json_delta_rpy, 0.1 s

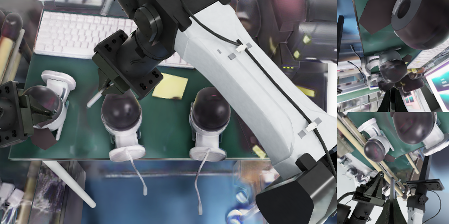R 283 85 251, -4 56 -82, -61 -67 -43, 6. L 273 212 163, 35 -48 -80, 93 22 28, 9. Camera 5 1 727, 44 -4 -90, -2 -100 4

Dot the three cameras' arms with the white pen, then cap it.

{"right": {"position": {"x": 1.3, "y": 6.2, "z": -6.9}, "rotation": {"roll": 0.0, "pitch": -0.1, "yaw": 0.0}, "grip": 0.00}, "left": {"grip": 0.00}}
